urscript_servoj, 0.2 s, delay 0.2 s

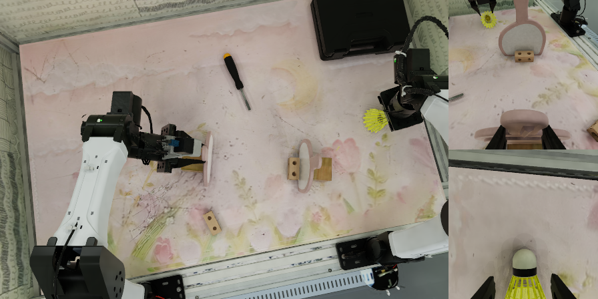R joints -11 107 75 -52 18 72, 342 -430 45, 1 -33 -94, -100 -10 2, 50. L joints -11 112 88 -73 62 100, 315 95 151, -23 -86 -46, -96 27 0, 32. Camera 216 59 832, 14 -3 -99, -19 -98 0
servoj([-0.1992, 1.8669, 1.3038, -0.9069, 0.3178, 1.2599]) # right
rq_move(116) # right
servoj([-0.1948, 1.9514, 1.5286, -1.2712, 1.0871, 1.7411]) # left
rq_move(165) # left

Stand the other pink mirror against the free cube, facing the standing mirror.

servoj([-0.2129, 1.8825, 1.2447, -0.8061, 0.3100, 1.2363]) # right
rq_move(117) # right
servoj([-0.1835, 1.9492, 1.5067, -1.2658, 1.0843, 1.7517]) # left
rq_move(255) # left
